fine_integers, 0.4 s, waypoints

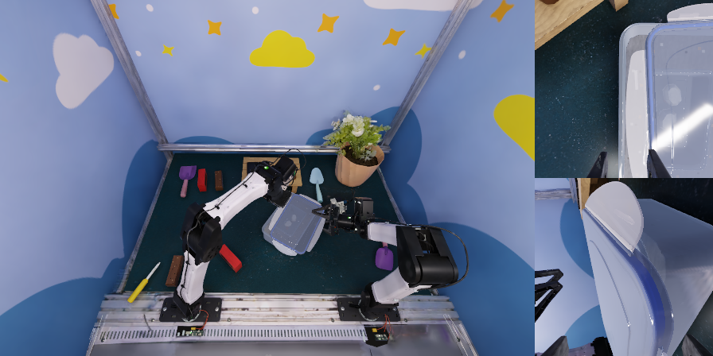R 310 -157 93, 32 88 -34, -19 -29 -94, 77. L 354 2 155, 28 -19 -94, -56 -83 0, 26. Camera -121 65 880, 63 -2 -78, -1 -100 2
30961,-15653,9315,-18757,4054,-1834,7738,35361,202,15500,28683,-8849,4928,2570

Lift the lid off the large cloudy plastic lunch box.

30961,-15653,9315,-18760,4042,-1843,6328,35359,205,15493,28684,-8849,4925,2594
